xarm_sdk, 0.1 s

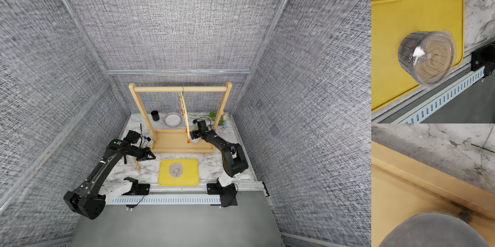R 412 -143 113, 60 27 -75, 41 -91 0, 92. L 146 150 216, 0 -68 -74, -7 -73 68, 0. Camera -125 -58 892, 63 0 -77, -1 -100 -1
right.set_servo_cartesian([411.7, -143.4, 113.1, 179.9, -41.1, 24.3])
right.set_gripper_position(845)
left.set_servo_cartesian([146.4, 149.6, 215.9, 137.4, -2.7, -3.3])
left.set_gripper_position(0)

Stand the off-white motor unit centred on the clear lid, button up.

right.set_servo_cartesian([408.9, -144.2, 107.5, 180.0, -40.5, 24.3])
right.set_gripper_position(850)
left.set_gripper_position(4)
